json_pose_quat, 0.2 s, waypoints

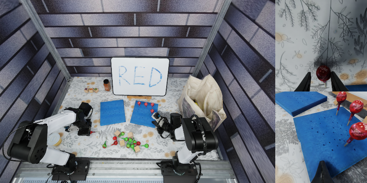R 275 -182 31, 53 68 -51, 80 -60 4, 0. L 205 253 28, 0 -3 -100, 100 9 0, 36. Camera -142 -76 873, 64 0 -77, 0 -100 0
{"right": {"position": [0.275, -0.182, 0.031], "rotation": [0.207, -0.772, -0.396, -0.451], "gripper": 0.000}, "left": {"position": [0.205, 0.253, 0.028], "rotation": [0.008, 0.676, 0.737, -0.011], "gripper": 0.036}}

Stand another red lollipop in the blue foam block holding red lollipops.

{"right": {"position": [0.266, -0.184, 0.020], "rotation": [0.216, -0.790, -0.388, -0.424]}, "left": {"position": [0.210, 0.252, 0.018], "rotation": [0.013, 0.672, 0.740, -0.009], "gripper": 0.035}}
